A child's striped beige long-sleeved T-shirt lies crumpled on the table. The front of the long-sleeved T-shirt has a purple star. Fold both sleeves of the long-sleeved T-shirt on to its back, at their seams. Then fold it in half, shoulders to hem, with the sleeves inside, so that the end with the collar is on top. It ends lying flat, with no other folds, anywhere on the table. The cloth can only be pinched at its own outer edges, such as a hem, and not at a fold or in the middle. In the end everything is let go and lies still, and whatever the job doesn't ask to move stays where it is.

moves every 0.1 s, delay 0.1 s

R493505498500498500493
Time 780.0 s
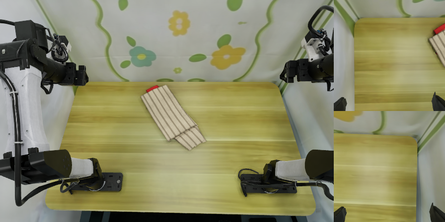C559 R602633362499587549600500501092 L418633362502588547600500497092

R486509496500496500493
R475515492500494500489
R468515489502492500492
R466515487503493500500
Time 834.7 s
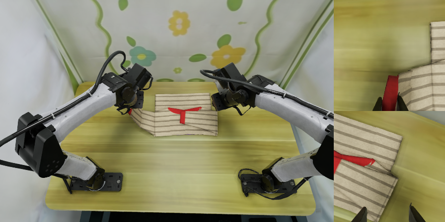C559 R550676365489589543594496533044 L460672365487589545599515499014

R522492497501484504500 L517475510506498500490
R518494497501481504500 L520476509506498501490
R517496496501479504500 L523477509506498502490
R521498496501479504500 L527477509506499501490
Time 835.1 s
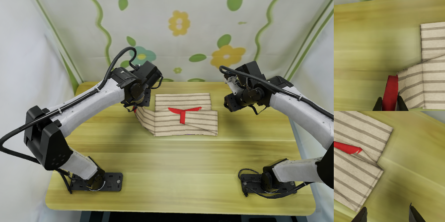C559 R561677365483590540590498543044 L467668365485588545598518497014

R512496496502479504500 L523479509506498501490
R504495496502481503500 L519481509506497500490
R500495496502484503500 L516483509506497500490
R500495496502487503500 L513484508506498500490
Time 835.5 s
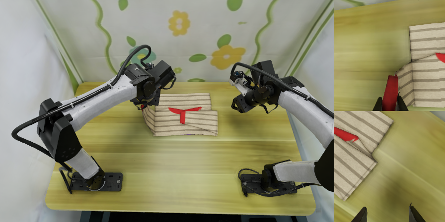C559 R566678365476590536583499556044 L474666365483587545597522496014

R500496497502489503500 L512484508506498499490
R500496497501490503500 L511484508506498499490
R501496498501491503500 L511485508505498499490
R501497498501492503500 L511486507505499500490
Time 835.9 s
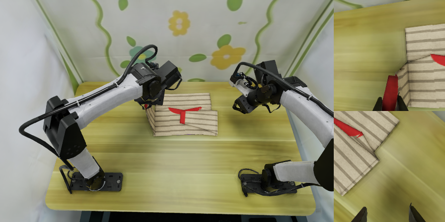C559 R567678364473590534578499563044 L477666366481587546597523496014

R500497499501493502500 L509486507505499499490
R499497498501495502500 L506486507505498499490
R498497498500496502500 L504485507505498499490
R499497499500497503500 L504486507505498498490
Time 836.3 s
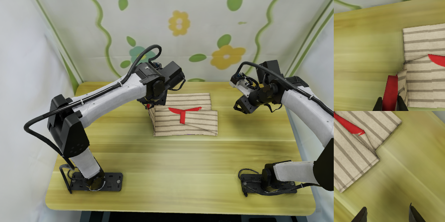C559 R568678364471590534575499567044 L479666366480586546597524496014

R499497499500498503500 L504486507505499498490
R499497499500498503500 L503486507505499498490
R498497499 L502489505504499499490
R498497500 L501493503
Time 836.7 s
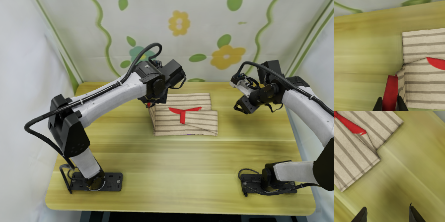C559 R568678364469589533574500568044 L480663367481585549597523497014

R499498500 L500497501
R500498501
R500498501
R500498501
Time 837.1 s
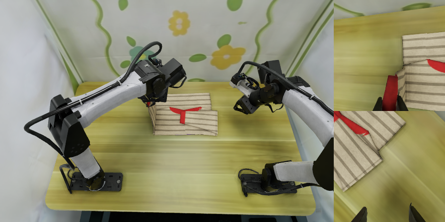C559 R567678363468589533573501569044 L480662368481584550597523498014

R500498501
R500498501
R500498501
R500498501
R500498501
R500498501
R500498501
R500498501
R500498501
R500498501
R500498501
R500498501
R500498501
R500498501
R503500501500496499500 L515502500499501502490
R506503500500492499500 L530504500499501505490
R506504501501491500500 L534504502500501505490
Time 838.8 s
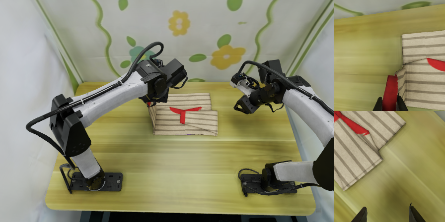C559 R568677363468589533572501569044 L482662367480585549597525496014

R503506500500492501500 L534508503502500505490
R500506499499493501500 L533508505504499505490
R499507499498494501500 L538511505504499506490
R499507499498496501500 L525508504503499504490
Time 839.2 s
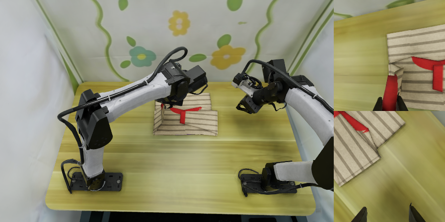C559 R570677364467589532568499573044 L495666366476583549595532493014

R499506500498497501500 L523512505504498504490
R499505500 L524514505505499505490
R499505500 L532521505506499506490
R499504500 L522519503505499506490
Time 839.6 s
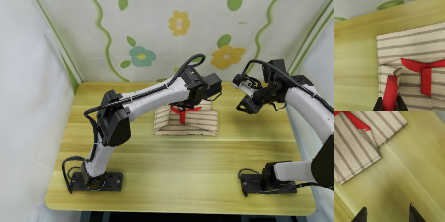C559 R570678364466589531566499575044 L504672367471581551593537494014

R499502500 L519520504505499505506
L519520506506499505500
L520521505505499505500
L514524503503499505515
